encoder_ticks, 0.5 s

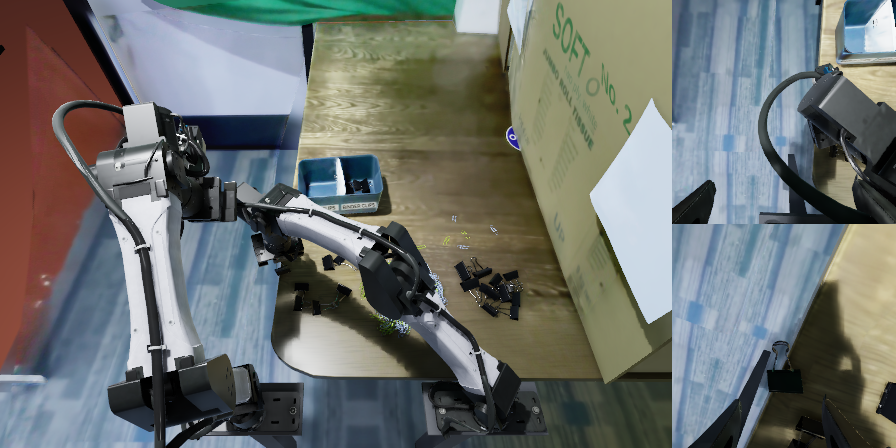R joints 54 143 132 -68 5 34, 321 191 59, 18 11 -98, 34 -94 -4, 53. L joints 13 76 99 -85 5 11, 267 280 321, 48 3 -88, 3 -100 -2, 92. Camera -149 42 866, 57 2 -82, 0 -100 -2
2664,3678,3549,1274,2105,2438,53,2201,2914,3172,1079,2109,2173,92

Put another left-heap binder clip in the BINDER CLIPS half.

2665,3682,3547,1274,2109,2436,54,2201,2914,3172,1079,2109,2173,92
